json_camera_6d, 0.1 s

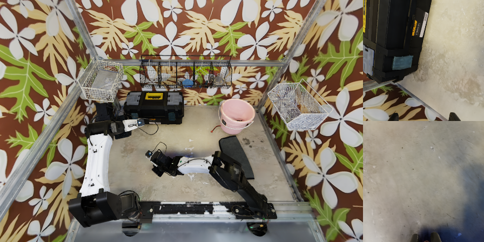R -154 268 893, -53 21 82, 54 -66 52, 8. L -269 27 755, 12 -2 99, 21 98 0, 45. Camera 882, 0 -63 -78
{"right": {"position": [-0.154, 0.268, 0.893], "rotation": [-0.653, -0.721, -0.232, 0.544, -0.660, 0.519], "gripper": 0.008}, "left": {"position": [-0.269, 0.027, 0.755], "rotation": [0.970, -0.209, -0.123, 0.210, 0.978, -0.004], "gripper": 0.045}}

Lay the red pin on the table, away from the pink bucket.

{"right": {"position": [-0.160, 0.263, 0.886], "rotation": [-0.639, -0.726, -0.255, 0.536, -0.658, 0.529], "gripper": 0.000}, "left": {"position": [-0.269, 0.027, 0.755], "rotation": [0.970, -0.209, -0.122, 0.210, 0.978, -0.003], "gripper": 0.045}}
